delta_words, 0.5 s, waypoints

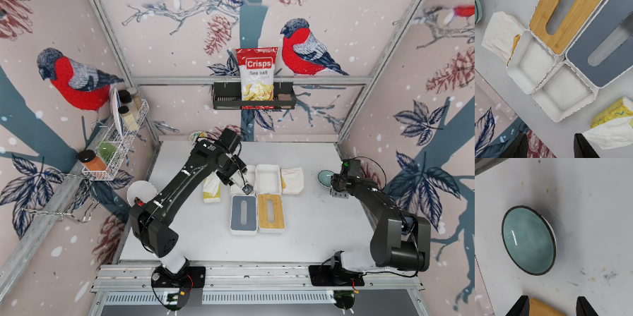R 459 772 493, 17 84 51, -14 53 -84, 40. L 11 614 437, 41 88 25, -71 48 -51, 39. Camera 873, 0 75 66, 100 0 0

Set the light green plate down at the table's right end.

done
